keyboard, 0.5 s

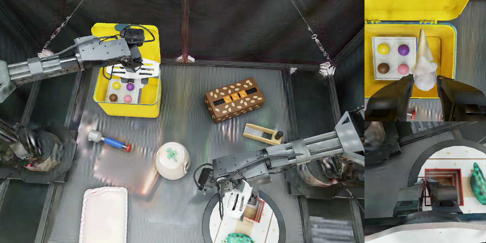R 202 714 55, 52 83 -21, -38 0 -92, 1. L -143 692 420, 1 97 25, 100 0 -5, 33. Camera 871, 0 93 37, 100 0 0

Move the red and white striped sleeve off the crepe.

R> x1 L> d1 f59 x10
